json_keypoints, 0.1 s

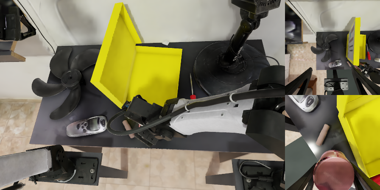R 150 61 70, 17 30 -94, 87 -50 -1, 74. L 273 346 423, 50 -2 -86, -2 -100 1, 92. Camera -13 -2 715, 40 13 -91, 6 -99 -12
{"right": {"points": [129.9, 24.9, 183.0, 109.2, 84.1, 70.5, 190.5, 37.3, 69.9]}, "left": {"points": [212.4, 348.1, 526.3, 271.7, 290.3, 423.0, 273.7, 402.0, 422.1]}}

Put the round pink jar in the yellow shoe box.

{"right": {"points": [129.9, 24.8, 183.0, 110.8, 83.0, 70.4, 188.7, 38.0, 69.9]}, "left": {"points": [212.3, 348.1, 526.2, 271.7, 290.3, 423.0, 273.7, 402.0, 422.1]}}
